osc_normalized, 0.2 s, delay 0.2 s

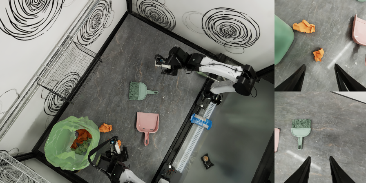R 325 -262 145, 51 25 -82, 42 -91 -1, 46. L 323 278 87, 28 -36 -89, -75 -66 4, 72. Camera 282 127 1224, 10 -17 -98, -86 -51 0

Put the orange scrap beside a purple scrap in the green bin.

[0.000, 0.000, 0.000, 0.000, 0.000, 0.000, 0.00, 0.029, -0.028, -0.155, 0.015, 0.007, 0.023, -0.59]
